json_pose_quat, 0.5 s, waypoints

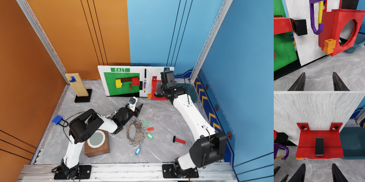R 422 -230 277, 77 -4 -64, -5 -100 -1, 46. L 402 -78 121, 80 -60 -8, -60 -80 1, 48. Camera -123 -69 888, 64 0 -77, -1 -100 -1
{"right": {"position": [0.422, -0.230, 0.277], "rotation": [0.008, 0.904, -0.025, 0.426], "gripper": 0.046}, "left": {"position": [0.402, -0.078, 0.121], "rotation": [0.216, 0.698, -0.229, 0.644], "gripper": 0.048}}

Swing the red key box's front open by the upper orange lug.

{"right": {"position": [0.422, -0.231, 0.278], "rotation": [0.008, 0.903, -0.024, 0.429]}, "left": {"position": [0.418, -0.118, 0.134], "rotation": [0.236, 0.671, -0.242, 0.660]}}
